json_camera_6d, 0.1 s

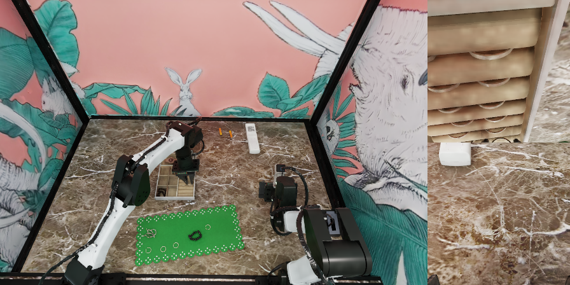R 244 161 938, 10 -30 95, 99 2 -10, 91. L -98 158 960, 10 83 55, 99 -7 -8, 18. Camera 884, 2 -63 -78
{"right": {"position": [0.244, 0.161, 0.938], "rotation": [-0.011, -0.955, -0.298, 0.995, 0.020, -0.100], "gripper": 0.091}, "left": {"position": [-0.098, 0.158, 0.960], "rotation": [0.029, -0.554, 0.832, 0.994, -0.070, -0.082], "gripper": 0.018}}

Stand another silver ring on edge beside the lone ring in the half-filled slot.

{"right": {"position": [0.244, 0.161, 0.938], "rotation": [-0.011, -0.954, -0.298, 0.995, 0.020, -0.100], "gripper": 0.091}, "left": {"position": [-0.099, 0.160, 0.960], "rotation": [0.032, -0.547, 0.836, 0.995, -0.064, -0.080], "gripper": 0.013}}
